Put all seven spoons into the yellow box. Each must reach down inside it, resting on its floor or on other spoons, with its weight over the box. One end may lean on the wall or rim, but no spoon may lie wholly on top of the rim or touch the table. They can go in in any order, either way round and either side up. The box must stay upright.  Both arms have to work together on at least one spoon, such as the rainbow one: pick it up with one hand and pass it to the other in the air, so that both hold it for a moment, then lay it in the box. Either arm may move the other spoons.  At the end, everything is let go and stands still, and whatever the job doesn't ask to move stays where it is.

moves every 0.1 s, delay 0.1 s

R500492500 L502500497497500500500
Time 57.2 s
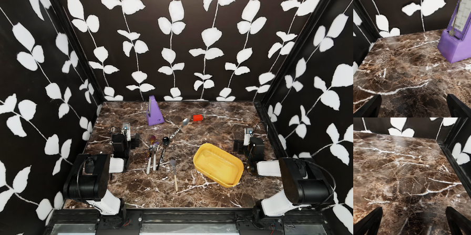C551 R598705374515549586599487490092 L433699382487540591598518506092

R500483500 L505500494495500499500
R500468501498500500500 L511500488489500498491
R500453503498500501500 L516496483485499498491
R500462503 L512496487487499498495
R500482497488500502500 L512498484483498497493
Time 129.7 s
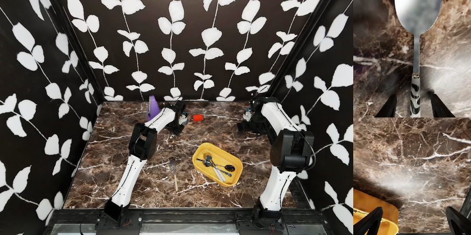C551 R598693372499600499600501496092 L500721397504599513578505437039

L503508504501501498478
L503507504501500498494
L502507503501500499495
L501507501500500499495
L500503499
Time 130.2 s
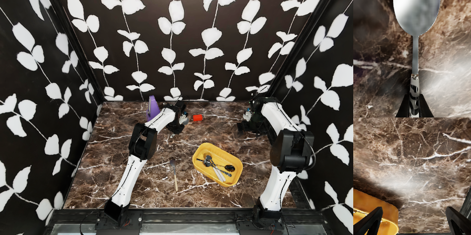C551 R598693372499600499600501496092 L501721398506599514578505437013

L499498498499500500490
L498482497
L497465496499500501490
L498443497503500499490
L500425500507500497490
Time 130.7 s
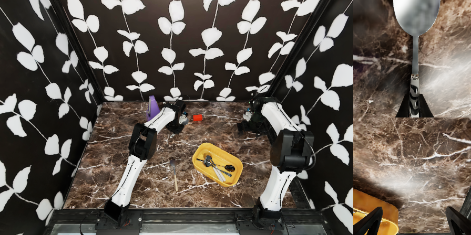C551 R598693372499600499600501496092 L500718397505599513578504437013

L504426495508504497490
L510422491510509497490
L519432485511516497490
L527446479510522499490
L533461473508527500490
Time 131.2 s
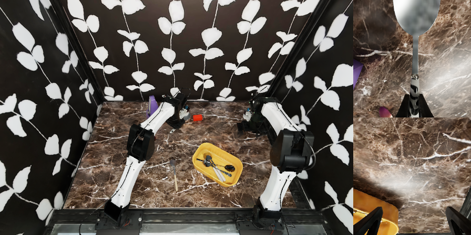C551 R598693372499600499600501496092 L502703394507598516573506432013

L534472473506529501490
L532476474506529501490
L530473476507529500490
L530471476508529500490
L532467477509529499490
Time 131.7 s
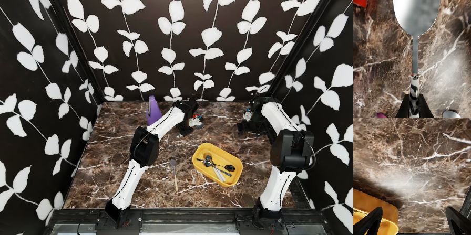C551 R598693372499600499600501496092 L514703382507599514544509411013

L534465477509529498490
L533466477509529497490
L532468476508529498490
L532468476508529498490
L532468476508529497490
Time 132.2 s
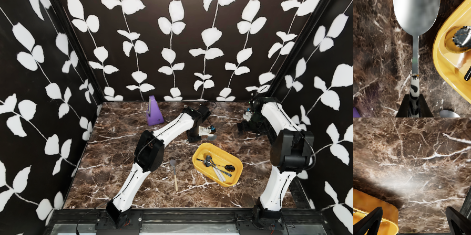C551 R598693372499600499600501496092 L526703372509599513509513401013

L533468476508530497490
L533468477508530497490
L534468477508530497490
L534472476507529497490
L532479474506529498490
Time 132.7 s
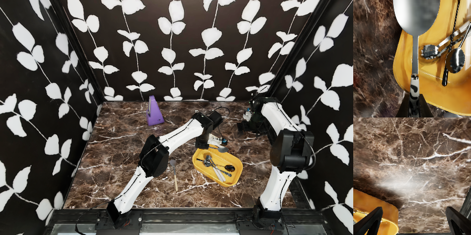C551 R598693372499600499600501496092 L539699362514598515473518405013

L527496477503525501490
L522512480501522503490
L513523488499515504490
L506525493498509503490
L504519497499505501490
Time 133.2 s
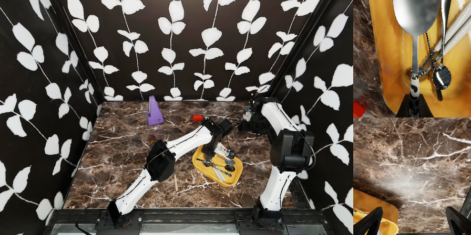C551 R598693372499600499600501496092 L547704354514598512448518417013

L505514498499503499490
L506511499
L506508499500502498490
L506506499
L505504499
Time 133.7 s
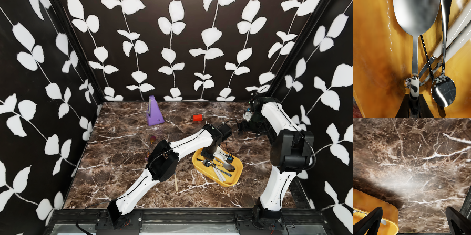C551 R598693372499600499600501496092 L547712353512599511445515418013

L504504499
L504505498
L505503499500501498490
L505501499
L504499499
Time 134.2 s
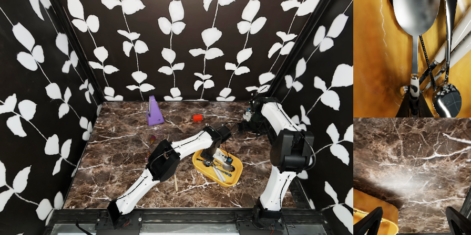C551 R598693372499600499600501496092 L547715354512599511445516418013

L503499498
L501498498
L501498498
L501498497
L501498498
L501498498
L500498499
L501498499
L501498499
L501498499
L501498500
L501498500
L501498500
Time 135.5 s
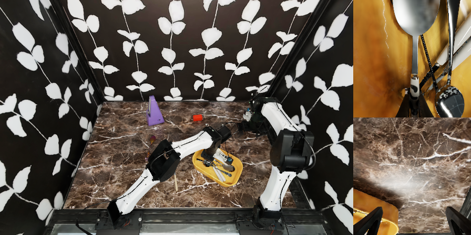C551 R598693372499600499600501496092 L548716354513599511444516418013

L501498500
L501498500
L501498500
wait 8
L500499501500500500514
L500499501500500500511
L500499501500500500509
L500499500
hold
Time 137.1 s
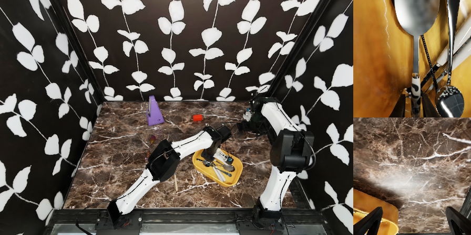C551 R598693372499600499600501496092 L549715354514598511444517419024

hold
L500493500
L500484500
L497469501499496500500
L491461500498492500500
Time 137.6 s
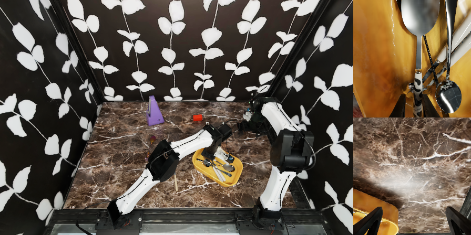C551 R598693372499600499600501496092 L549711354515598512445518419024

L482461499497484500500
L475464498495478499500
L465467501494474499500
L460464506495471497500
L455470508496469497504
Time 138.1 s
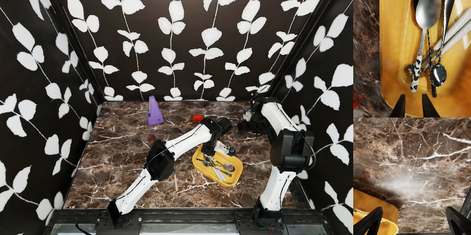C551 R598693372499600499600501496092 L544700354513599510461514409024

L453479508496469498500
L454488508495470498500
L456491509496470498500
L457491511497470498500
L457489511498470497500
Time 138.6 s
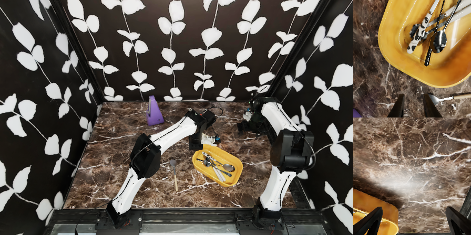C551 R598693372499600499600501496092 L524696357507600506497506400027

L458488511498470497505
L457489510498470498505
L457490510498470499500
L455492508498471499500
L454492508498471500500
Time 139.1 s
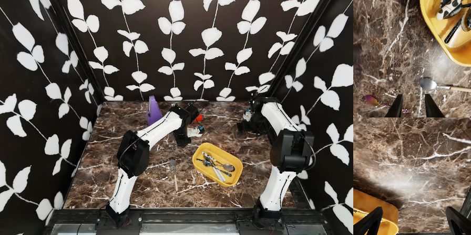C551 R598693372499600499600501496092 L507695362505600503533501406031

L454492508499471500500
L455492508499470501505
L454495505498471501505
L455501505499471502500
L456507503498471502500
